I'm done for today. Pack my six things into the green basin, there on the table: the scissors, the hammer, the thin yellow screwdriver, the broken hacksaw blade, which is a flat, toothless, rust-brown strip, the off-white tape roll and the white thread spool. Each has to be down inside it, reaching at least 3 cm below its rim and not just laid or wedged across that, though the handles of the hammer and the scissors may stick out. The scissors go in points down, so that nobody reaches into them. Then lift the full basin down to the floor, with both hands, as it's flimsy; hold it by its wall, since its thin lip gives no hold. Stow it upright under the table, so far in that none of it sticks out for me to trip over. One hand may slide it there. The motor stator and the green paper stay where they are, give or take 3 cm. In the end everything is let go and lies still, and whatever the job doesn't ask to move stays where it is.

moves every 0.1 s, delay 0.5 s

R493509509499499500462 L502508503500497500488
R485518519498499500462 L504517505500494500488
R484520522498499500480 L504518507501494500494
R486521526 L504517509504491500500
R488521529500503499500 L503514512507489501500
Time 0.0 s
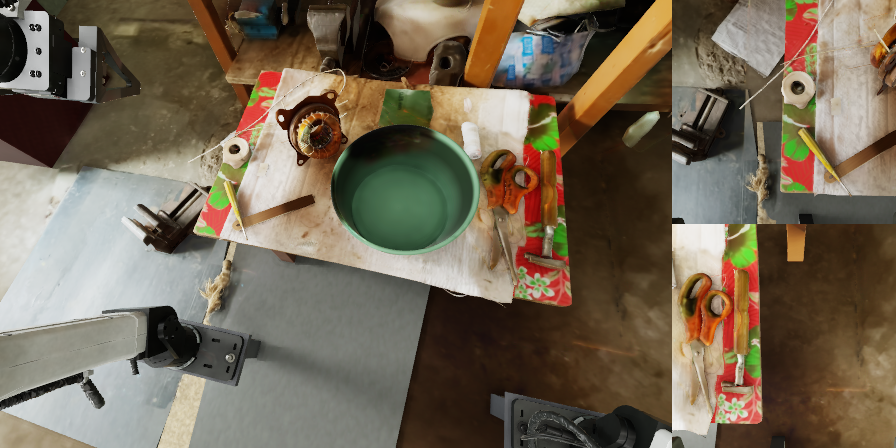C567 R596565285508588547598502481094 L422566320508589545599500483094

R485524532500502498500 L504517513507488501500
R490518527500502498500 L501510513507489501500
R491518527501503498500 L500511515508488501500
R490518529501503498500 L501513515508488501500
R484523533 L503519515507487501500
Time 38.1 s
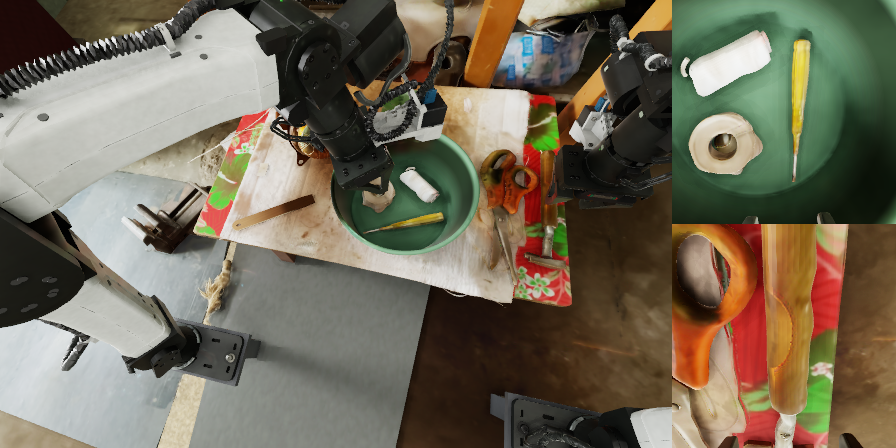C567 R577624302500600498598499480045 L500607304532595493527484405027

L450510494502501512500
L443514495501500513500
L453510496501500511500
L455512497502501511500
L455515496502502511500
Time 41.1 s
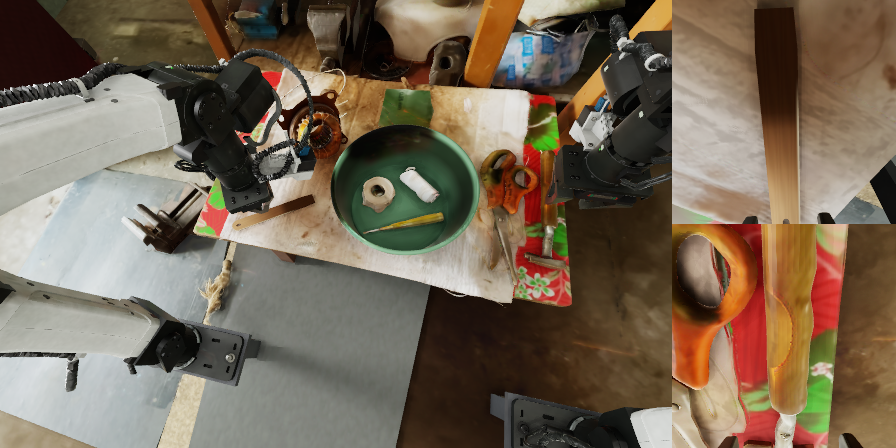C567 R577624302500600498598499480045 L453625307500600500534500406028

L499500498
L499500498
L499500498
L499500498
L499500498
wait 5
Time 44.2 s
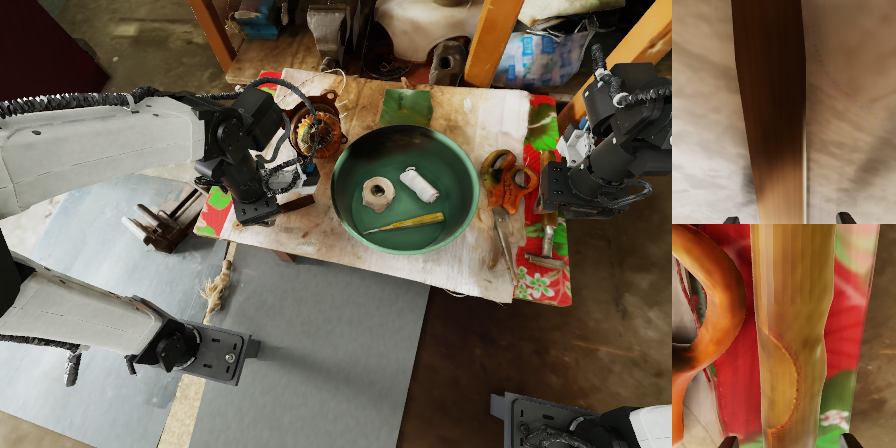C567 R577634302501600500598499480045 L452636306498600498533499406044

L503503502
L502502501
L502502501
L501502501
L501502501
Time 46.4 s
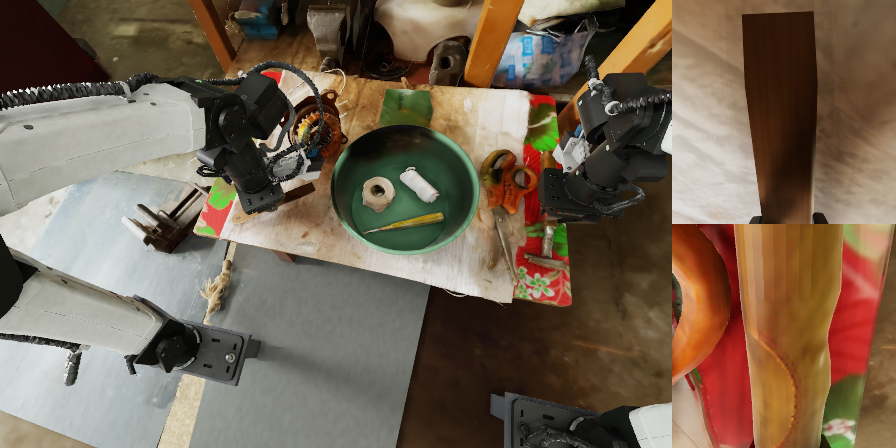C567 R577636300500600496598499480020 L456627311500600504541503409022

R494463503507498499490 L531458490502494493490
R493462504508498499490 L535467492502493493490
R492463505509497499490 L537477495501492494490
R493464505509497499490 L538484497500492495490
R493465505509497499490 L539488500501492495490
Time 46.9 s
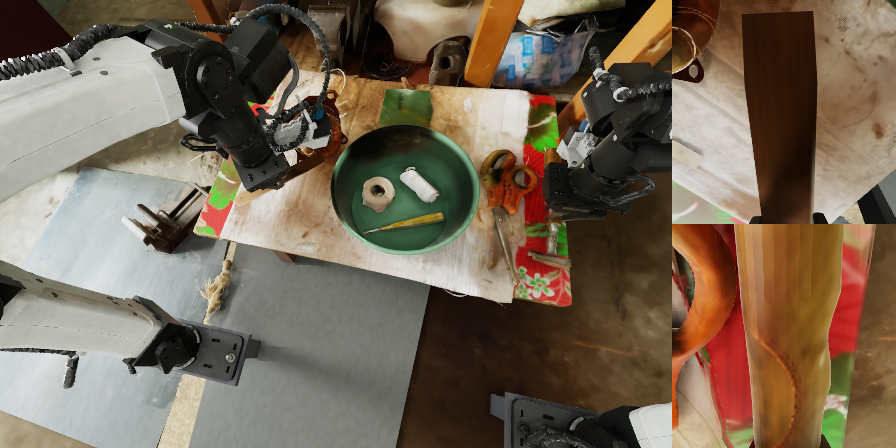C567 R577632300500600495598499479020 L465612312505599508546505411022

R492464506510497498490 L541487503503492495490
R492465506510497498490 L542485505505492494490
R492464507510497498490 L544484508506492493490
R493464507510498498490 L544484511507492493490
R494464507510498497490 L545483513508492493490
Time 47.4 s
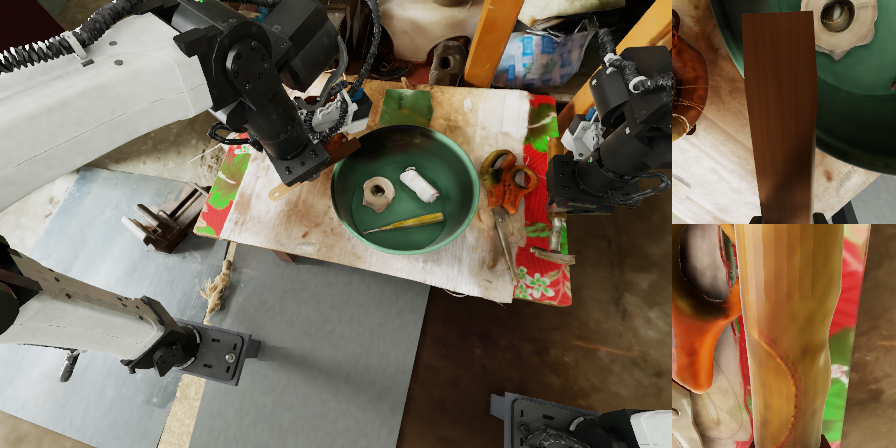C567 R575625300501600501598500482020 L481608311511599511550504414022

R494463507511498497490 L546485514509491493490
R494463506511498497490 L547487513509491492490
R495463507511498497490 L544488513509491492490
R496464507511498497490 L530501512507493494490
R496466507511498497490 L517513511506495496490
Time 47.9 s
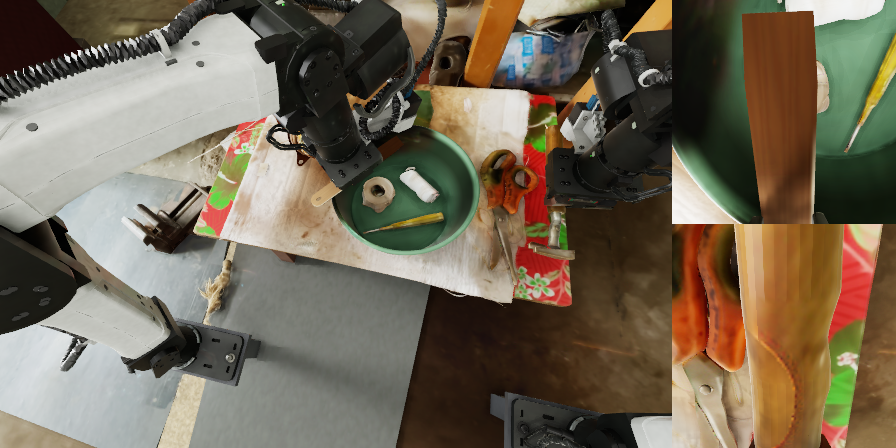C567 R571620301501600507599500485020 L498608310514598513555504417022

R497467506510499497490 L508520510504496497490
R499470506509499497490 L504517509504497498490
R500471506509499498490 L504515508503498498490
R500473506509499498490 L504511508504498497490
R500473506509499498490 L503510507504499497490
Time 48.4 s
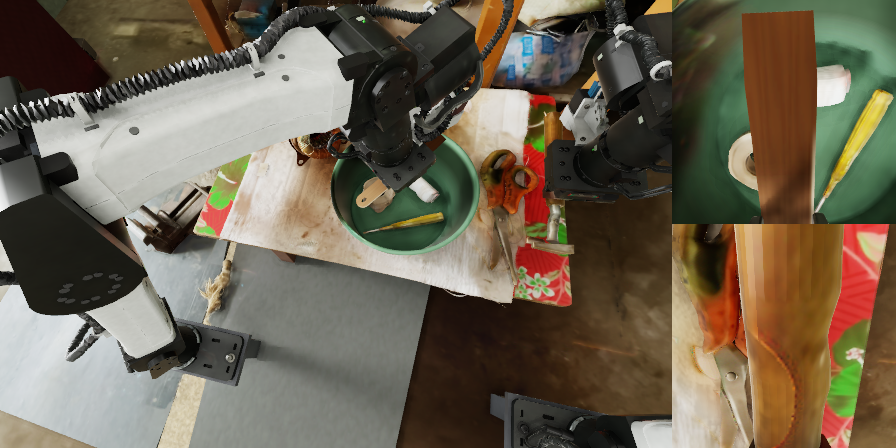C567 R568614301501599513599501488020 L512613312517597519560505420022

R499473506509499498490 L503509507504499498490
R499474506508499497490 L504505507504499498490
R499474506508499497490 L504503508504499498490
R500474507508500498490 L503502507503499498490
R501475507509500498490 L502503506503499499490
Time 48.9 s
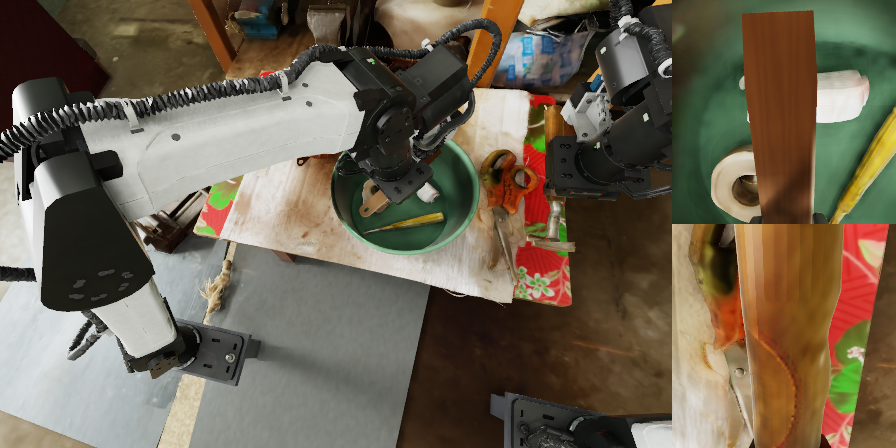C567 R568612302501599515599501489020 L511622311515597519561505421022

R501475507509500498490 L502503506503499499490
R501475506509500498490 L501503506503499499490
R501475506508500498490 L501500505503499499490
R501478506507500498490 L502497506503499499490
R501486504505500499490 L502494506503499498490
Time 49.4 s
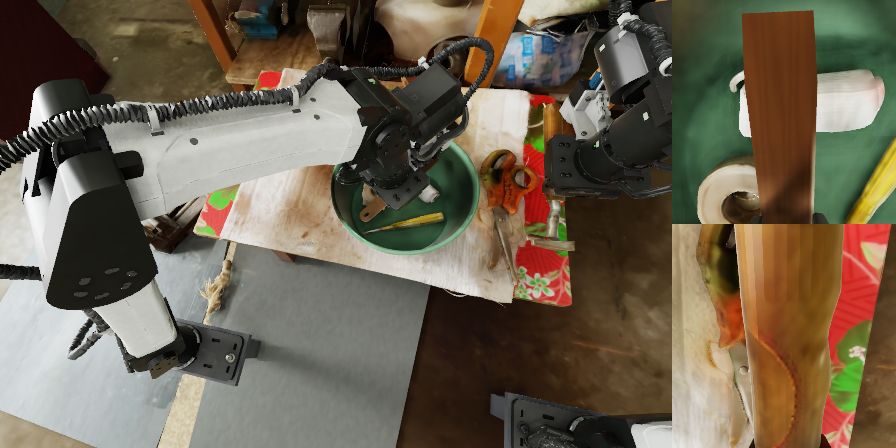C567 R567611302501599515599500489021 L512626312516597519561505421022

R501495502 L502494506503499499490
R500497501 L502494506503499499490
R500497501 L501494506503499499490
R500497501 L502494505503499499490
R500498501 L502494504
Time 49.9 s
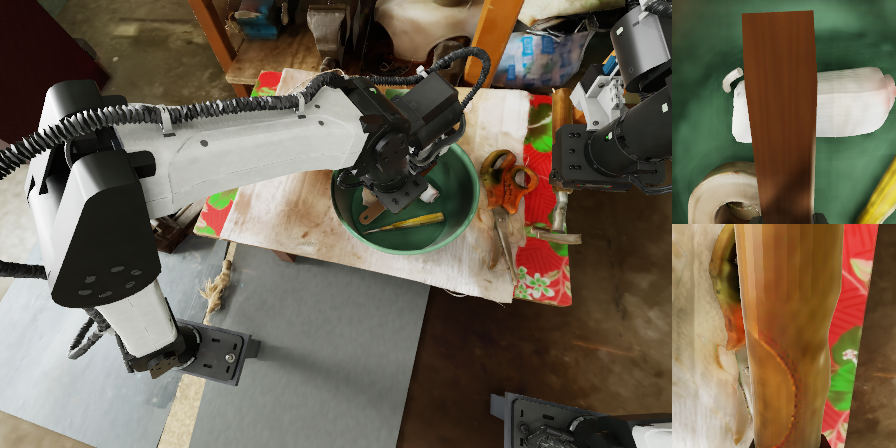C567 R567605303502598521599500489020 L512628312516597519561505421022

L502494503
L502495502
L502495502
L502495501
L502495501
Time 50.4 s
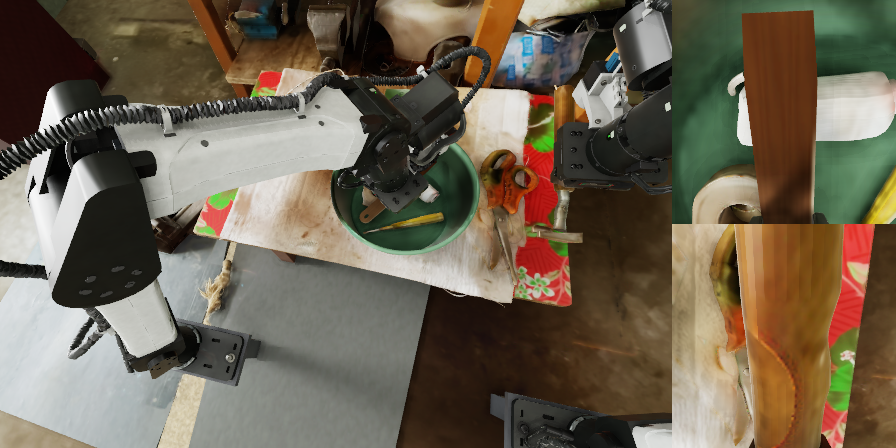C567 R567605303503597522599500489020 L512628312515597521562507422022

L502495501
L502495501
L502495501
L502495501
L502496501
L501496501
L500498500
L500498500
L500498500
L500498500
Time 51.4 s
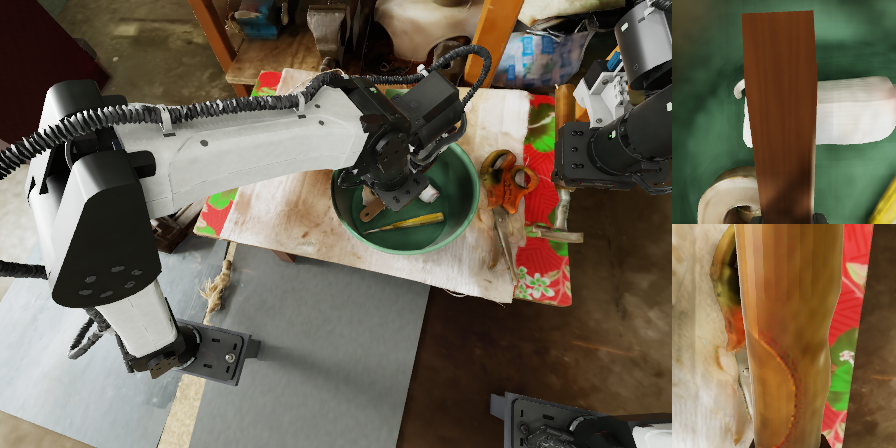C567 R567605303503597522599500489021 L512628313516596522562507422022

hold
hold
L500498500500500499516
L500498500500500499516
L500498500500500499514
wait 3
L497487499
L496472499
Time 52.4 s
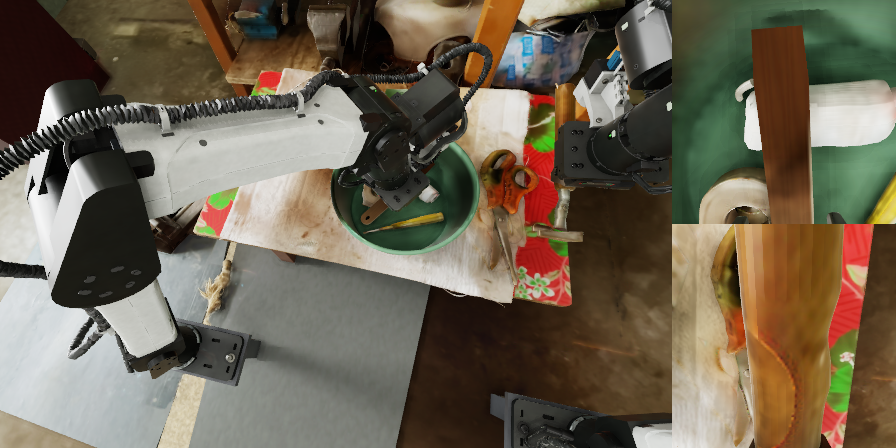C567 R567605303503597523599500489021 L512627313516596522562507422037

R487495502501499499490 L488461500498498500500
R474491504503498499490 L478457499497496501500
R470488505504498499490 L471467496495495503500
R467485509506499500490 L462481496492492504500
R468484512507501499490 L459492496489489504500
R464485513507501499490 L456496496488487503500
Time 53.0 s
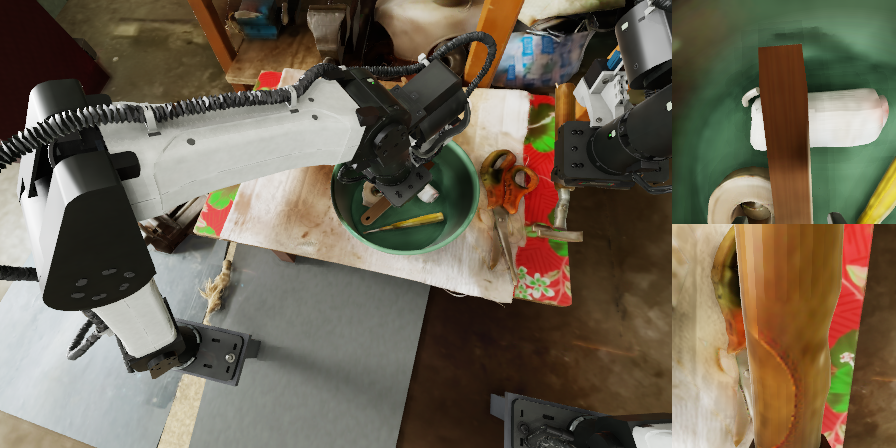C567 R567605303503597523599499489021 L514620314520595524562507422037

R473490512505502499490 L464500494489490503500
R473495514505503499490 L461504492489490503500
R471501516504503498490 L458507491488489503500
R463502518505502498490 L452508492487487502500
R469501517505501498490 L461507492489490502500
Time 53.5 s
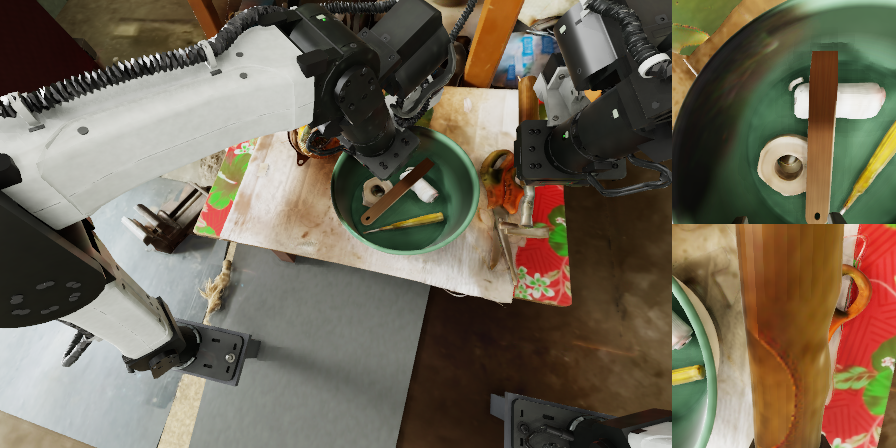C567 R551600304501595530600500496021 L505606317521594526570504429037

R470501518506502499490 L462506491489490501500
R470500520506503498490 L462506490488490500500
R463501522507502498490 L456506491487488500500
R469502518506501499490 L463507492488490501500
R470506517506501499490 L465506490489491500500
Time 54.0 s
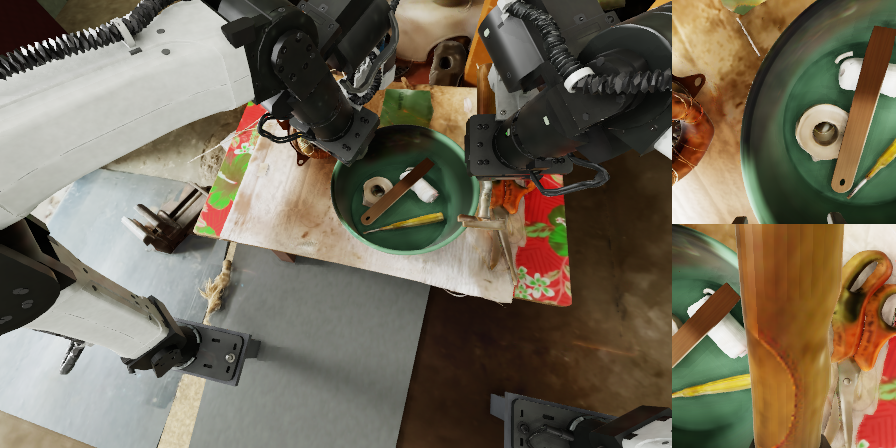C567 R536598306500593536600500499021 L491601320521595525581498441037

R469507518507502498490 L464507489488491500500
R461509522509502498490 L457507489487488499500
R468509519508501498490 L465507490488490500500
R474518516506502499490 L470508487488492499500
R480526515504503499490 L473509486488493499500
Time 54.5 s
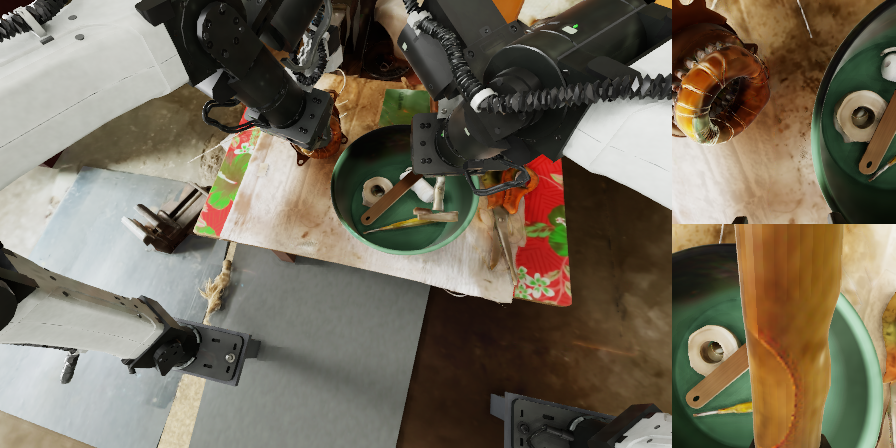C567 R524598309500591540600500501021 L480598322522594524587492452037

R479534515504503499490 L472509487488493498500
R483534512502502498490 L475509488489494499500
R489536507500501497490 L485511486490497500500
R497534506500502497490 L494513484490500501500
R501533505500502497490 L496515484490501501500
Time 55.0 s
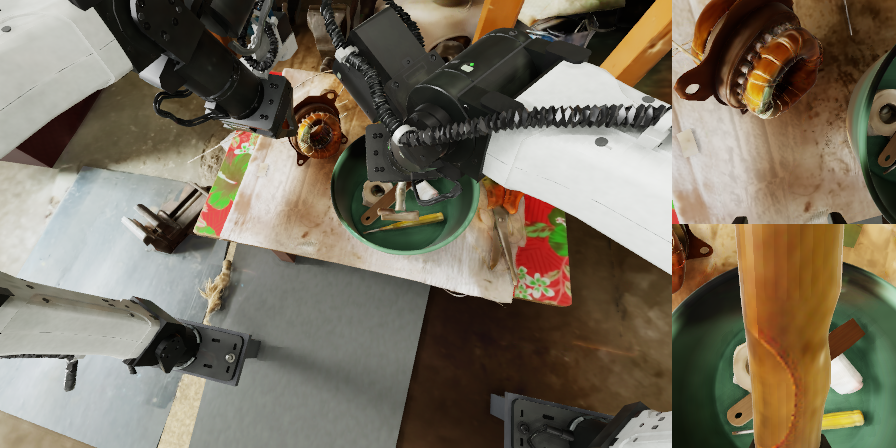C567 R511601312499588547600500502021 L468596323523594523592486464037

R501533505500502497490 L496515484490501502500
R500530505500502497490 L496515485491501502500
R499527505500502497490 L496515485491501502500
R500525504500502497490 L496512487492501502500
R501524504499501497490 L498508492494500501500
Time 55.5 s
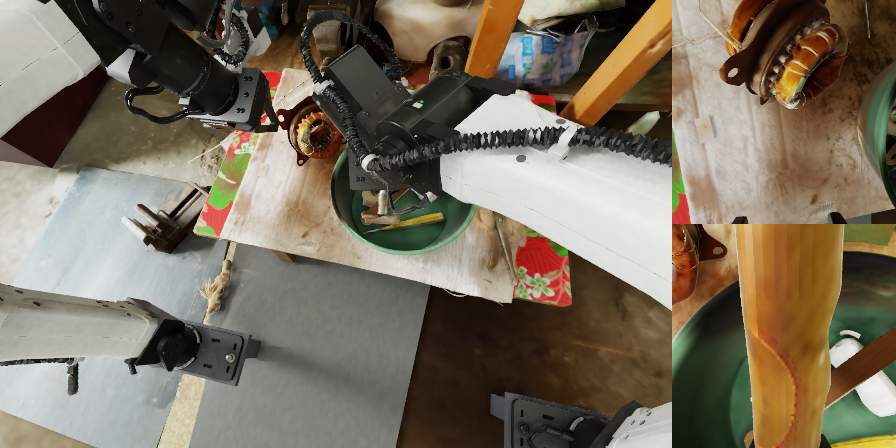C567 R507610313498588547600501502021 L462594324524594524594483470037

R502525503499501497490 L499505496497500501500
R502525503499501496490 L499504499
R502523503499501496490 L499504501
R502520503499501496490 L500503501
R502518502499501497490 L500502502
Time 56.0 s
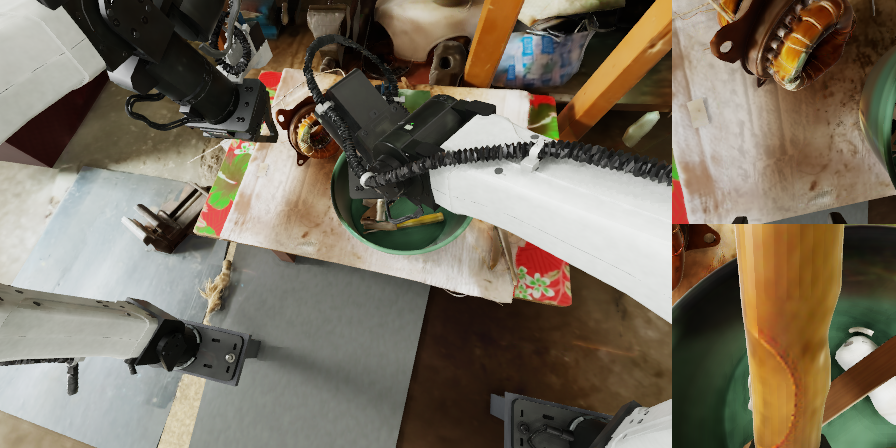C567 R506615312498588547600501502020 L462597320523596518594482470037

R503517502499501496490 L500502501
R503517502499501496490 L500502501
R503515502499501497490 L500502502
R503509501
R502502501
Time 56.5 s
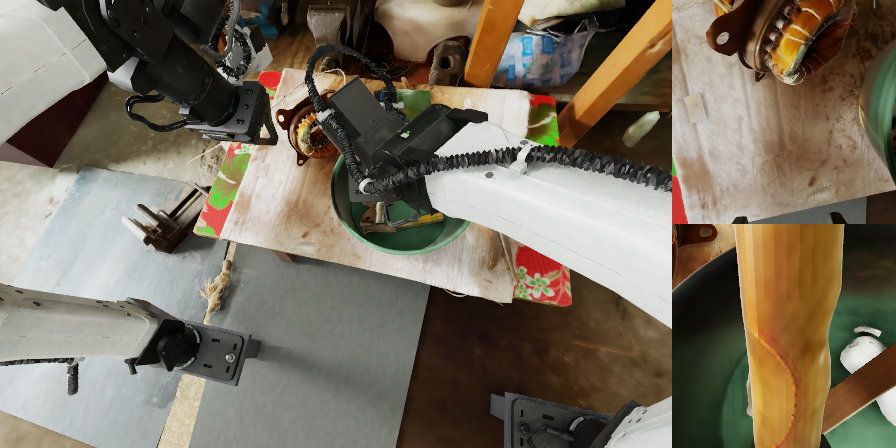C567 R506617313498588547600501502020 L462597320523596517594482471037

R501498502
R500498501
hold
hold
R500499500500500500516
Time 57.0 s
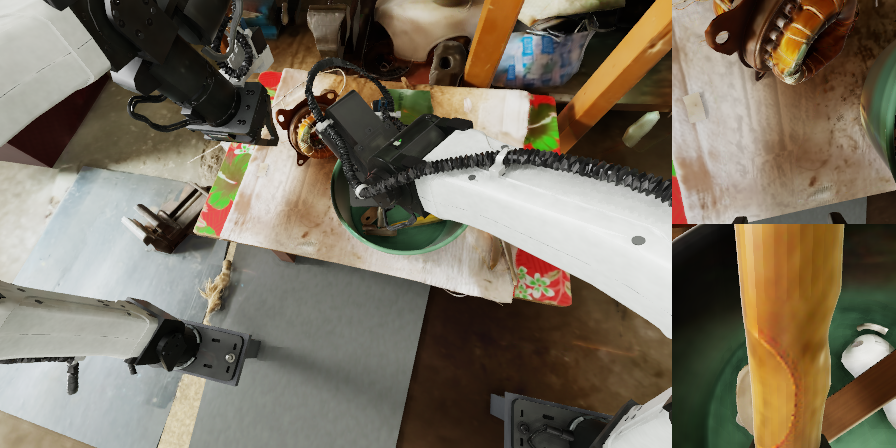C567 R506622313501589546600498501020 L462598320523596516594482471037

R500499500500500500516
R500499500500500500514
hold
hold
hold
R503484498
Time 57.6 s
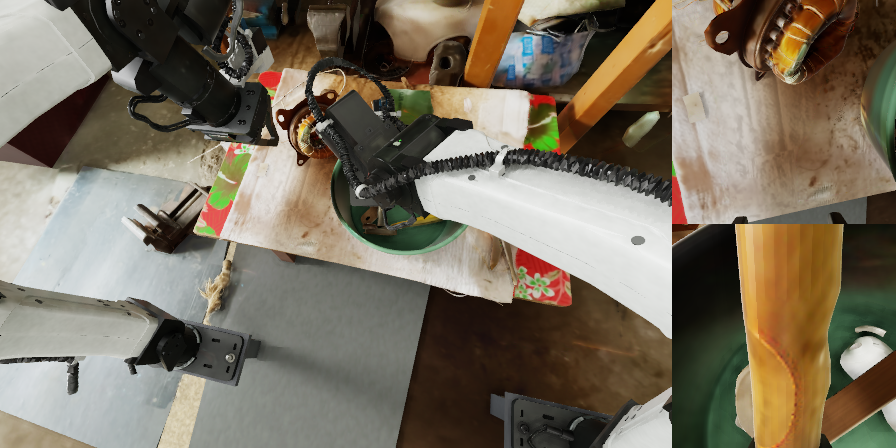C567 R506621313501588547600498501034 L462598320523596516594482471037

R505469498
R523460495494502501500
R541456491490503501500
R554467486487504502500
R557478484486504502500
R549489481485501503500
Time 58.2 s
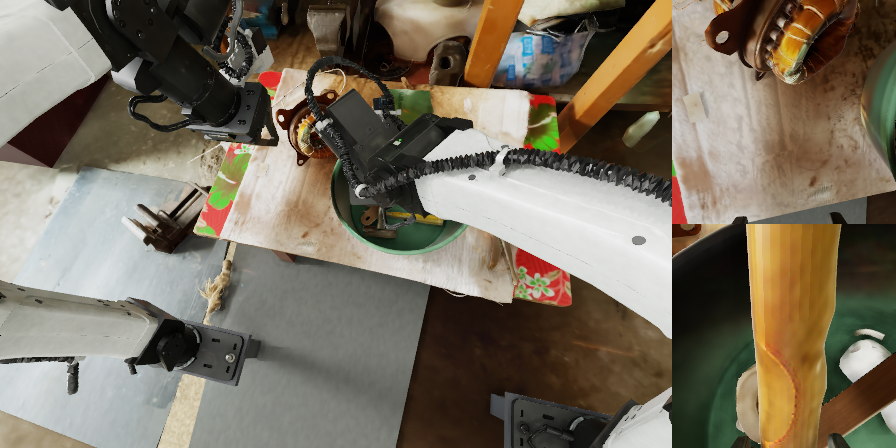C567 R506619314501588547600498500035 L462598320523596516594482471037

R545498477484499503500
R545503475483498503500
R544502475484499504500
R543500476485499505500
R542499476485499506500
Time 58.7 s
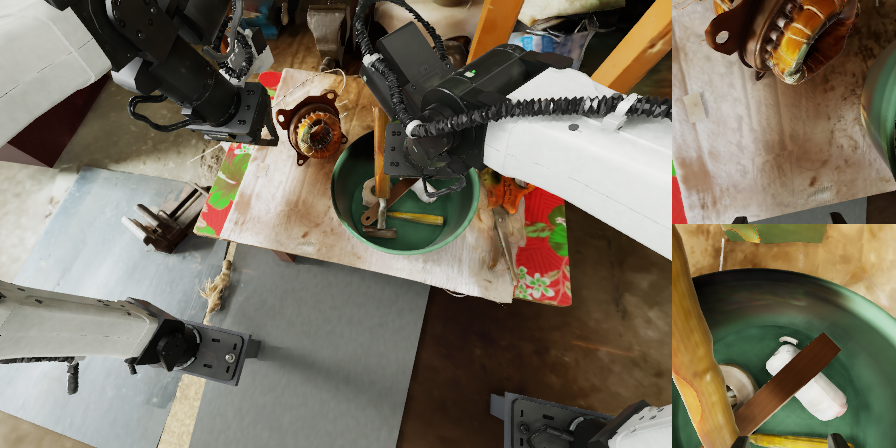C567 R523608316504591541600500490035 L462598320523596516594482471037

R541499475485498506500
R540505475484499507500
R536511474483499508500
R531514475483499508500
R518512476486498507500
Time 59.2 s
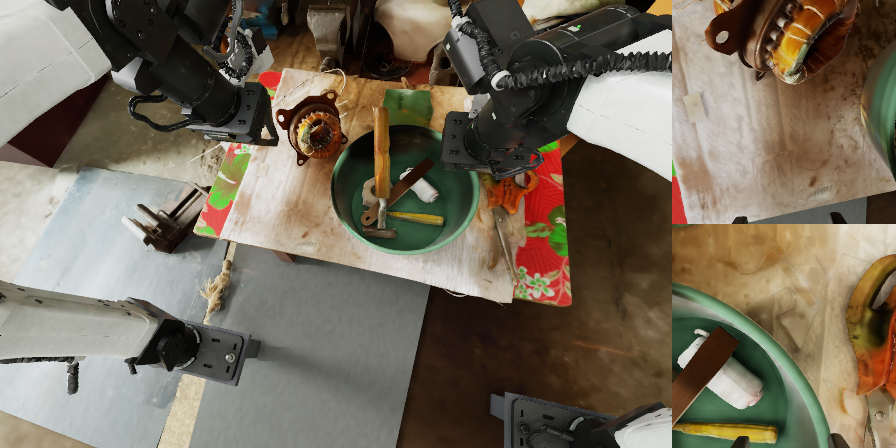C567 R543609314503596527598502483035 L462598320523596516594482471037

R507519478487497507500
R500524480487497507500
R499528481487498507500
R500527485488499507500
R500524486489499506500
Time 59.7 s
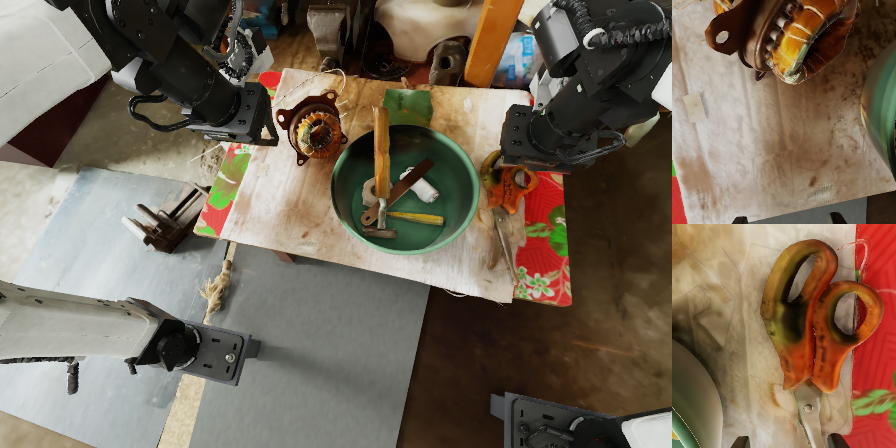C567 R558610312501599517597503476035 L462598320523596516594482471037

R498520488490499506500
R498518489491499506500
R498518489492499506500
R499518489492499506500
R498517489493499506500
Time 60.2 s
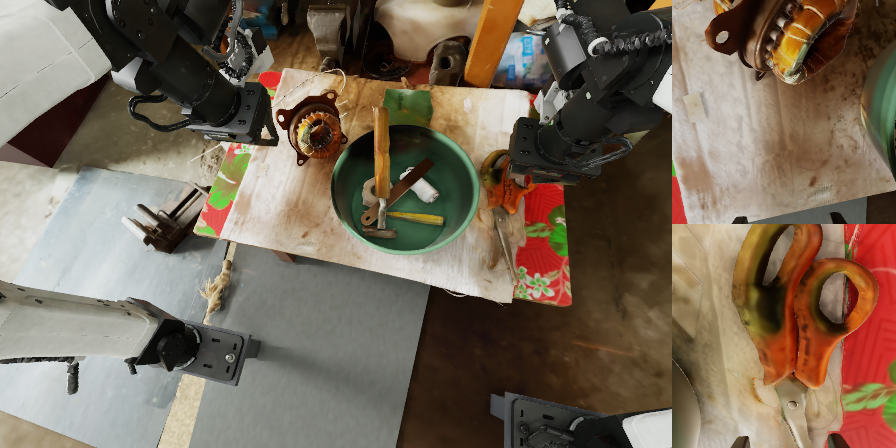C567 R560617309498600509597504475035 L462598320523596516594482471037

R497514490493499506500
R497512490494498506500
R496510490494498505500
R496509490495498505500
R496509490494498505500
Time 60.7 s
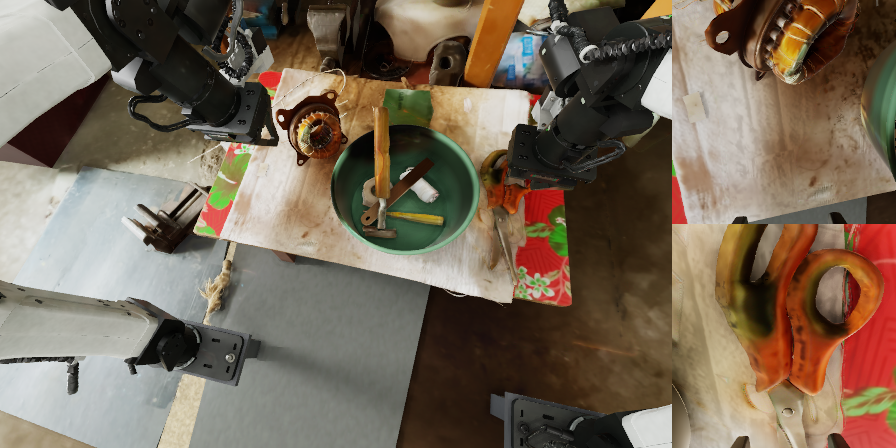C567 R560620309497600505596504474035 L462598320523596516594482471037

R496509490494498505500
R497507491495498504500
R498505493496499503500
R499502494
R500501496
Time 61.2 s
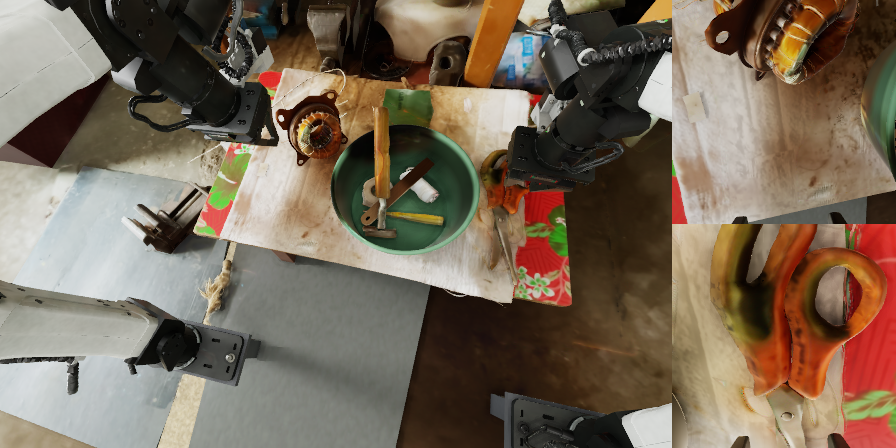C567 R560621309496600504596505474035 L462598320523596516594482471037

R500500496
R501500497
R501500497
R501500497
hold
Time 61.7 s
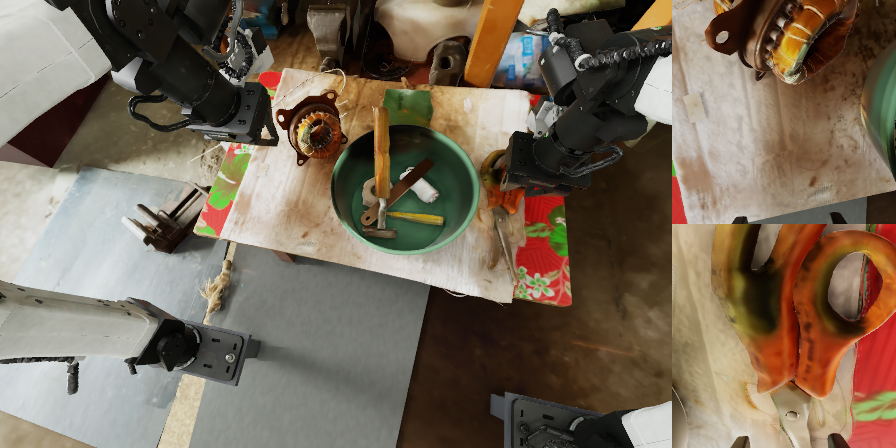C567 R559623308492600501597508475035 L462598320523596516594482471037

hold
hold
hold
hold
hold
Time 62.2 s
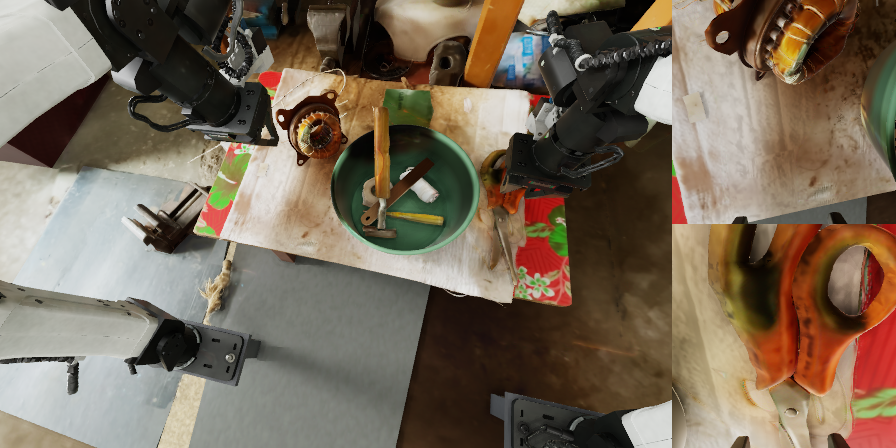C567 R559623307492600500597508475035 L462598320523596516594482471037

R500509501501500499534
R499518502501500499535
R499518502501500499518
R498518508
R497516511504500499500
R497515511505500499500
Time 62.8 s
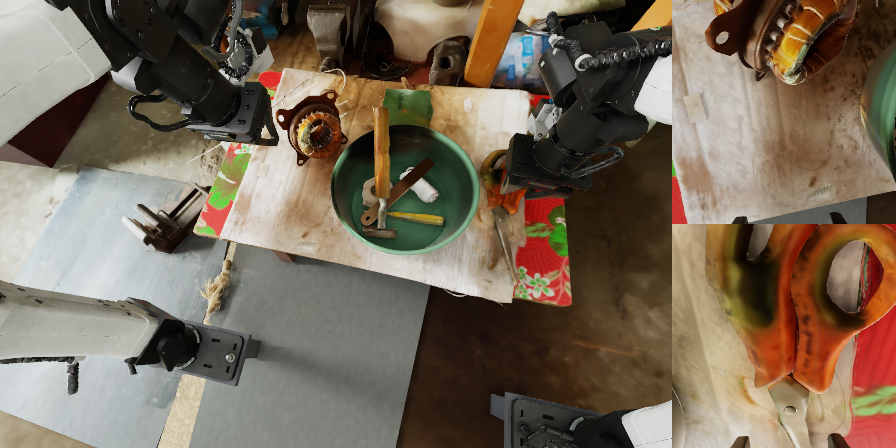C567 R559623306492600499597508475051 L462598320523596516594482471037

R497514510504500499500
R497512510505500499500
R497511511505500499500
R497511510505500499500
R497511510504500498500
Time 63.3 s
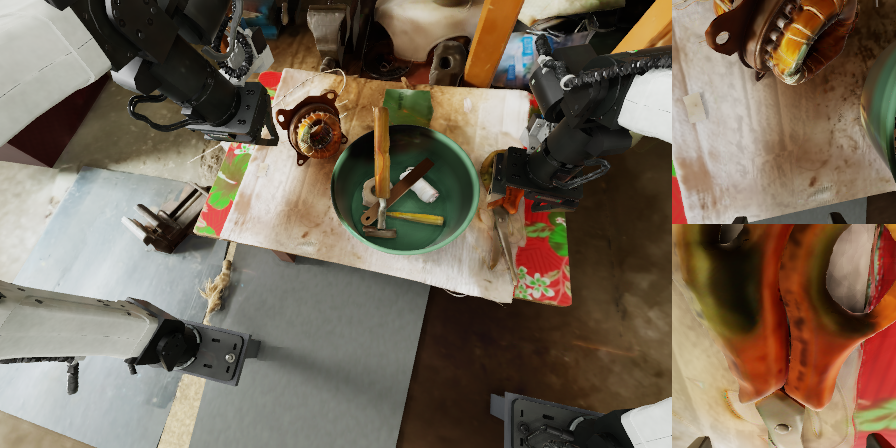C567 R560630304492600496597506475069 L462598320523596516594482471037

R497509509504500498500
R497506509504500498500
R498504508504500498500
R498503508504501498500
R498503508504500498500
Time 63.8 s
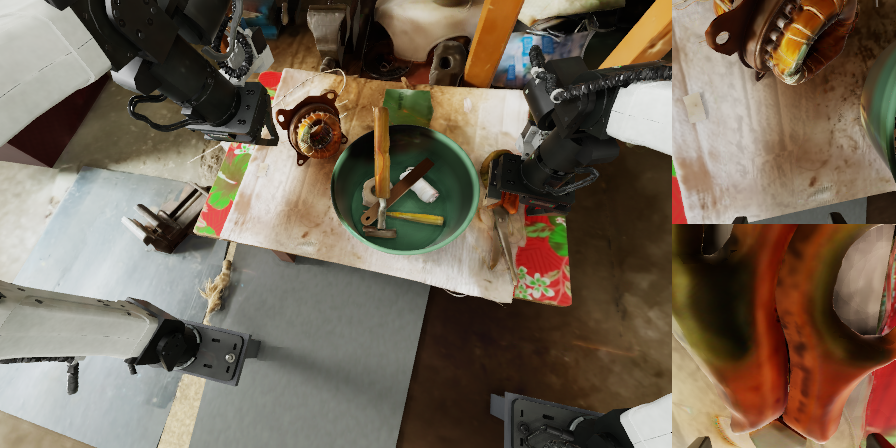C567 R560634305492600496597507475069 L462598320523596516594482471037

R498503507503500498500
R498502506503500498500
R499501504
R500500503
R501500502
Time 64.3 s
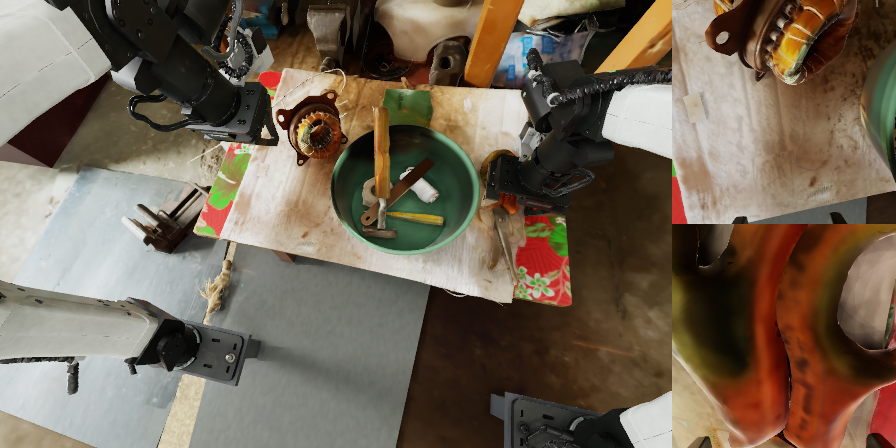C567 R559635306492600498597507475069 L462598320523596516594482471037

hold
hold
hold
hold
R500500499500500501460
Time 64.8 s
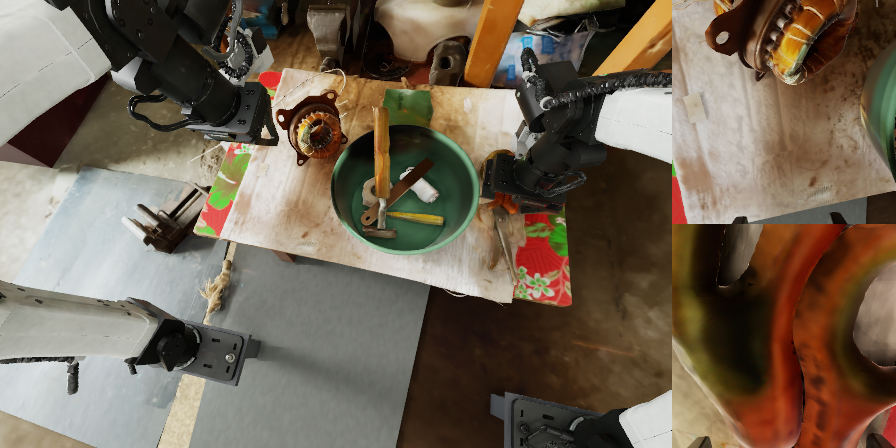C567 R559636307494600500597506475069 L462598320523596516594482471037

R500500499500500501460
R500500499500500501460
R500500499500500501460
R500500499500500501460
R499484499
R499468499501498500490
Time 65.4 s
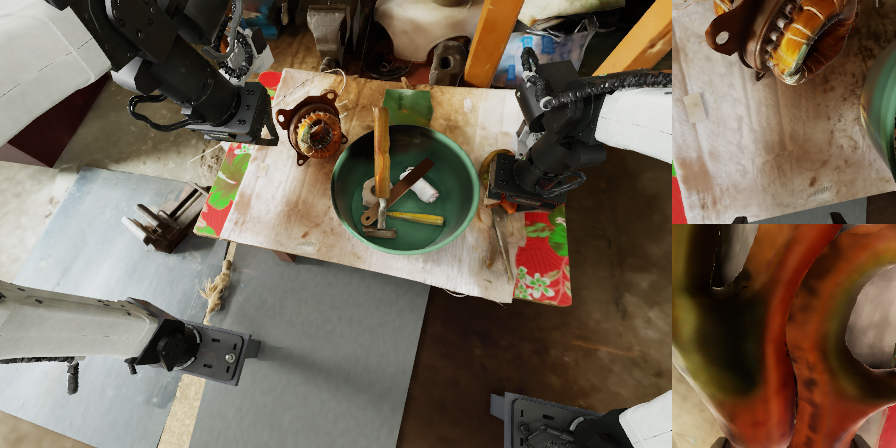C567 R559636307494600500597506475051 L462598320523596516594482471037

R496447500505498498490
R495427503511498497490
R493412506516499495490
R495428504514500496490
R497431502513501495490
R494435502513502493490
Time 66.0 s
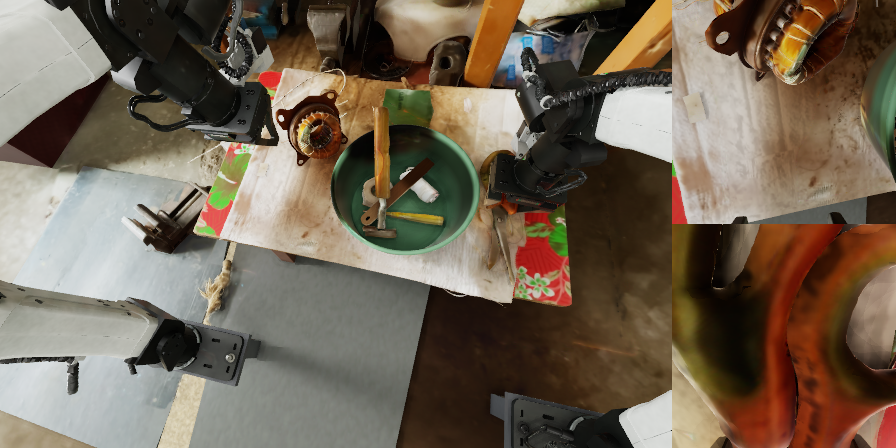C567 R559632307495600499597505475051 L462598320523596516594482471037

R487427506516502492490
R477429513520501492490
R474437516520502493490
R476450516518504493490
R475463519517505494490
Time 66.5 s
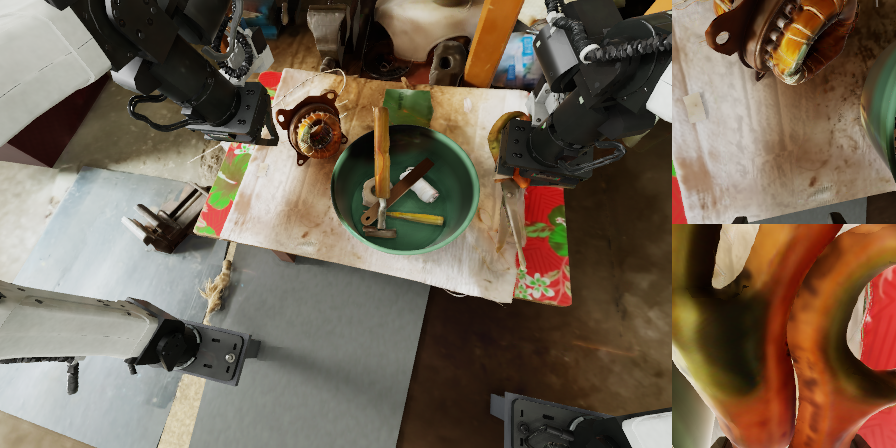C567 R555611309499599514597504478051 L462598320523596516594482471037

R473475523516505494490
R471484527515505494490
R469494530516505494490
R467498532518505495490
R469498531520505497490
